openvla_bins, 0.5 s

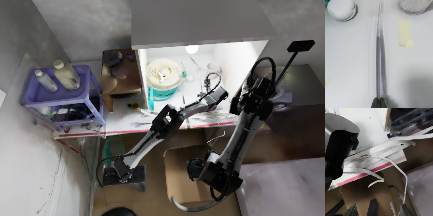R 328 2 777, 15 2 99, 96 23 -15, 48. L 243 -68 1072, 1 -29 96, 100 0 -1, 3. Camera 938, -2 -49 -87

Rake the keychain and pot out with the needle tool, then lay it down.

128 128 128 128 128 128 133 128 132 136 128 128 128 0
